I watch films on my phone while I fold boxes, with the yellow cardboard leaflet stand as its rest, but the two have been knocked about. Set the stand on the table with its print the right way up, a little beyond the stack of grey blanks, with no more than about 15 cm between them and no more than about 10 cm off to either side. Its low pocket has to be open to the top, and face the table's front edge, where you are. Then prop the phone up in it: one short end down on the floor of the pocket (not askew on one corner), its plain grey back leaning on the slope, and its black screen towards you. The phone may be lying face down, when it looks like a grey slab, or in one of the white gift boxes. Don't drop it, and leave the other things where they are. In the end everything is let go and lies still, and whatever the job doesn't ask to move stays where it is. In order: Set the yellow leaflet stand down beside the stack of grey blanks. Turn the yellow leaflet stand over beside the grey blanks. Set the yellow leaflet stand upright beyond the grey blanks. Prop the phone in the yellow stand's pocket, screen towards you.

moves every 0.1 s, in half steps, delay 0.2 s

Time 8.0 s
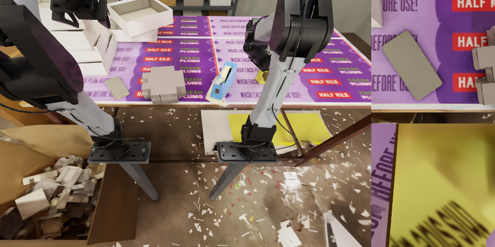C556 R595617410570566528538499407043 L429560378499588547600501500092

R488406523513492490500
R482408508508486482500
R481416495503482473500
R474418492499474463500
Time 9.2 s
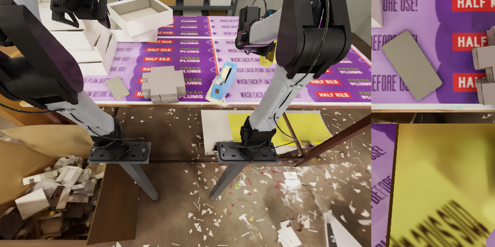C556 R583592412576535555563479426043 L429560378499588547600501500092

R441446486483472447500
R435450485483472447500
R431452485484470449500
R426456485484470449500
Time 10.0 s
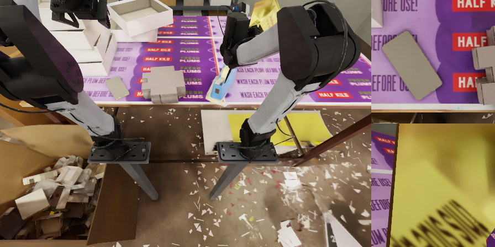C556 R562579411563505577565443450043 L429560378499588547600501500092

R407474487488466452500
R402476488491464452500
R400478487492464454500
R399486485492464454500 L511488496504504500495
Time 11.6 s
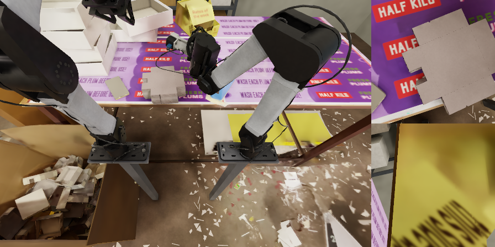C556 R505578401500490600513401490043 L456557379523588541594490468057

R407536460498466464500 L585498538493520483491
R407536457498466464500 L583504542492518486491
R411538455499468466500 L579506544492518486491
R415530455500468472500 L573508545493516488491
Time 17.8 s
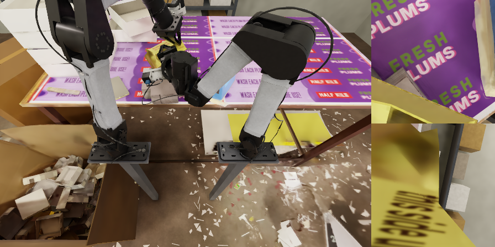C556 R478591387464502593477403493071 L491586401539589521583475451015

R531524454494502494500 L501498497499500498495
R538524454492502498521 L497478511508504498495
R540524458488502503521 L493458523515508498500
R542528473480500509510 L492454530520518502500
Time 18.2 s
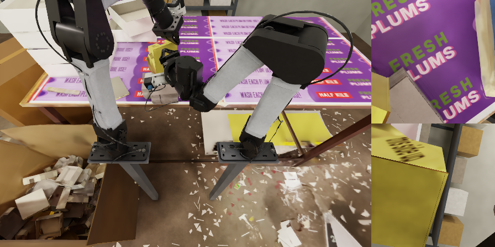C556 R481590379461501592478403492082 L491586401539589521583475451000

R538526485474496515500 L490454534525528506500
R535524500470492524500 L484476540522536515500
R532522507467488531500 L481492543523542519505
R531526514464486533500 L479508552522548522500
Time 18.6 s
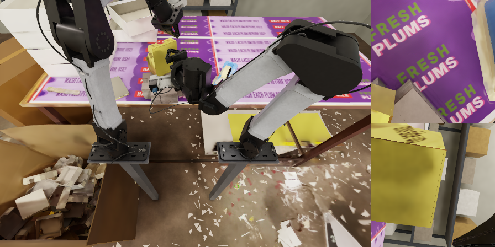C556 R486590375459506591485401500091 L490580404540588526579481442000

R527528510462482534500 L475516556520550523500
R526530508460480535500 L474530559517552525500
R524532505457478534500 L474540559517554525500
R521534504457476534500 L473552557514554524500
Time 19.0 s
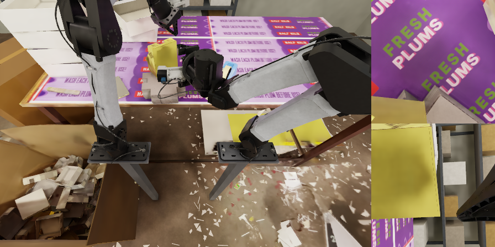C556 R492588378454511588503401514091 L488582411537590524566493425000

R519532501458474536500 L471558554511552523500
R518536499457474534500 L471564549508550521500
R519540496455472533500 L466578545503546521500
R519540496455472533500 L462594538498542520500
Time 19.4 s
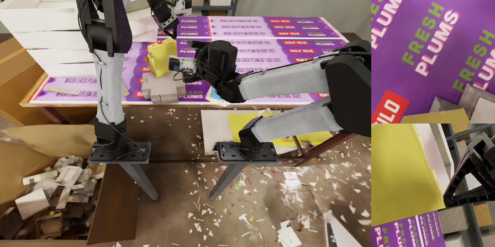C556 R497587380444513582522407530091 L486590419534592520545503411000

R518538494455472533500 L457612530492538521500
R518538494455474531500 L449632520485534525500
R520536498458478527500 L444656514477530528500
R511536496466482517500 L443652501471520529500
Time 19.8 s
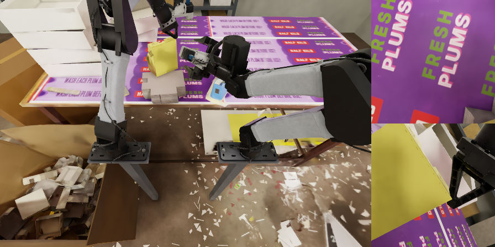C556 R502586383434514574535419546091 L486593426536591521524512404000

R500534493476486510500 L444646487465510527500
R498534492476488507500 L444658484464510526500
R502534496476490507500 L461618497480518517500
R504536500480494505500 L463622496479518519500
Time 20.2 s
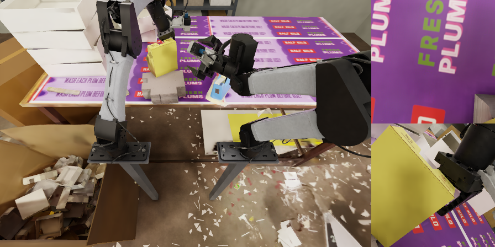C556 R504586382426513566539428558091 L482605428532594512515508401000

R503534501482496501500 L459640494477518520500
R504532502486498499500 L457640493477514520500
R505532504487500498500 L455640491475512521500
R506532506487500498500 L454638492475510521500
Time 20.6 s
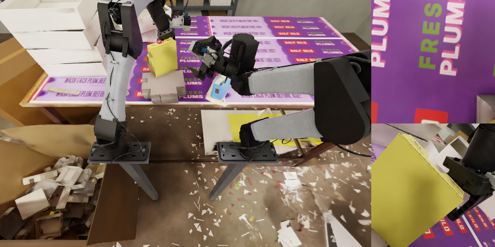C556 R504587381424514563539432562091 L483605428533594512510509401000

R505526504490500499500 L454638492475508521500
R504518502495500499500 L453640491474508522500
R502512499 L453640491474508522500
R502508499 L453640491474508522500
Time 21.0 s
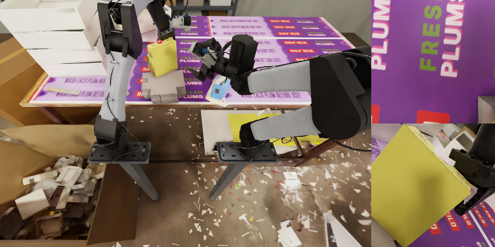C556 R504589382424516563539434564091 L483605429533594512509509401000

R502508499 L453640491474508522500
R502506499 L453640491474508522500
R502508499 L453640491474508522500
R502504499 L453640491474508522500
L453640491474506522500
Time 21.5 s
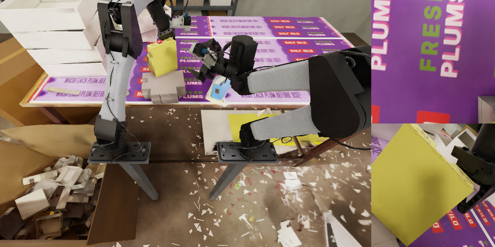C556 R504590382424517563539435565091 L483605429534593512509509401000

L453642491474506522500
L500500500500500500500
L500500500
L497508499
L496510500
L495512499
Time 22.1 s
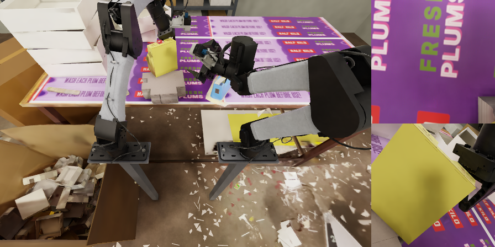C556 R504590382424517563539435565091 L483604429534593512509509401000

L496496500501500502500
L495482503505500501500
L496462505512500500500
L496444505517500497500
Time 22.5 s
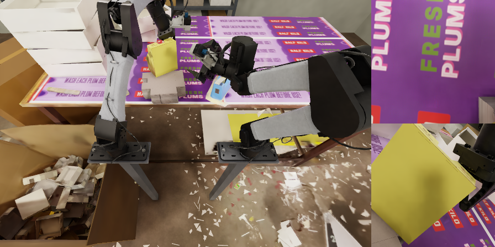C556 R504590382424517563539435565091 L483604429534593512509510401000

L496420505521500497500
L497396499525500495500
L490380492526498494500
L485372486527496491500
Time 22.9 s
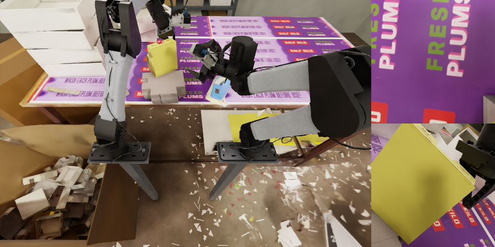C556 R504590382424517563539435565091 L483602429534593516509513401000

L470380473520492491500
L459398466513486490500
L446422460503480489500
L442436453496476489500
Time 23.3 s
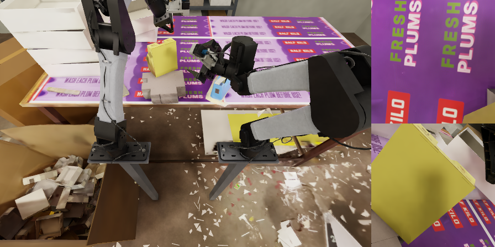C556 R504590382424517563539435565091 L481587426536590526511524403000

L443442446492476486500
L445444437491474484500
L448448431490474483540
L450450427488472484540
